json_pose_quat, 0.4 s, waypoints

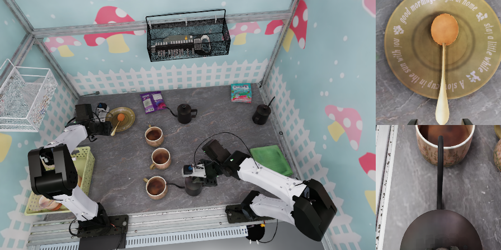R 131 -84 108, -2 64 -77, 100 4 1, 15. L 440 321 93, 56 -12 -82, -24 -97 -1, 35. Camera -137 -48 933, 55 -3 -84, -8 -100 -2
{"right": {"position": [0.131, -0.084, 0.108], "rotation": [0.242, -0.651, -0.679, -0.237], "gripper": 0.015}, "left": {"position": [0.440, 0.321, 0.093], "rotation": [0.029, 0.947, -0.116, 0.299], "gripper": 0.035}}

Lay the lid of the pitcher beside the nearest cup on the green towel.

{"right": {"position": [0.131, -0.084, 0.147], "rotation": [0.245, -0.650, -0.678, -0.241], "gripper": 0.000}, "left": {"gripper": 0.036}}
